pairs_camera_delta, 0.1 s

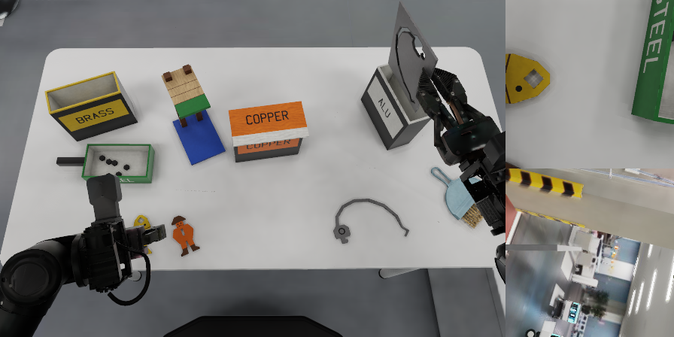R 308 -168 662, -31 -89 35, 93 -36 -11, 4. L -246 143 824, -6 3 100, 98 -18 7, 61. Camera 848, 1 -37 -93

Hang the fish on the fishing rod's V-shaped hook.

R: position x=+0 y=+0 z=+0 grip=-4 | L: position x=-2 y=+0 z=+7 rotation rx=+0.0 ry=-0.4 rz=+0.2 grip=+1
